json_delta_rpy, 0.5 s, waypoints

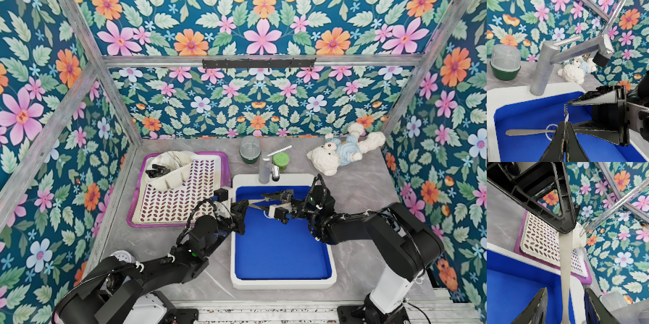R 320 2 150, 32 94 -11, 70 -15 70, 37. L 293 61 187, 77 -63 -9, -56 -74 38, 2. Camera -109 70 892, 63 0 -78, -1 -100 -1

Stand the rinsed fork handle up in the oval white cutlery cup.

{"right": {"position": {"x": -6.7, "y": -19.2, "z": -4.1}, "rotation": {"roll": -0.4, "pitch": 1.4, "yaw": -0.4}, "grip": 0.41}, "left": {"position": {"x": -2.1, "y": 4.3, "z": 2.9}, "rotation": {"roll": 0.0, "pitch": 0.1, "yaw": -0.1}, "grip": 0.00}}
